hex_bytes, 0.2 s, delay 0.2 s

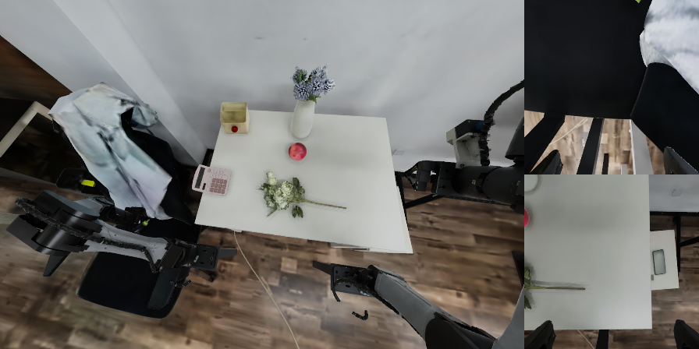R 370 419 159, 7 89 46, 99 0 -14, 93. L -606 798 107, -4 100 -7, 12 8 99, 78. Camera 741, -6 92 39, 100 7 0

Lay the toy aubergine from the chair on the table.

8008008008008008000009FA84A9D07B68345A0298
